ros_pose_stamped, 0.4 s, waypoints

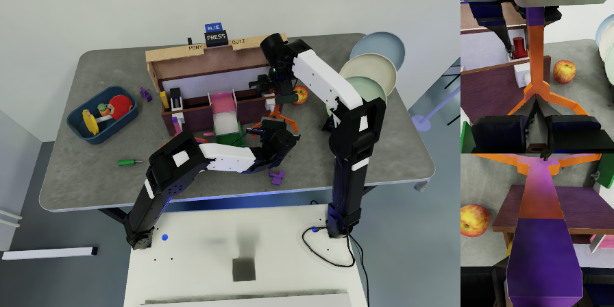R 446 -129 157, 38 4 -92, -14 99 -1, 29. L 345 -134 119, 94 -21 -26, -22 -98 -1, 0. Camera -150 31 819, 47 -1 -88, -5 -100 -1
right_pose: {position: {x: 0.4464, y: -0.1290, z: 0.1570}, orientation: {x: -0.067, y: 0.978, z: 0.008, w: 0.195}}
right_gripper: {position: 0.0290}
left_pose: {position: {x: 0.3453, y: -0.1343, z: 0.1191}, orientation: {x: 0.790, y: -0.091, z: 0.604, w: 0.062}}
left_gripper: {position: 0.0000}

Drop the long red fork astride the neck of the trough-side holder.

right_pose: {position: {x: 0.4311, y: -0.1323, z: 0.1958}, orientation: {x: -0.065, y: 0.977, z: 0.011, w: 0.202}}
right_gripper: {position: 0.0311}
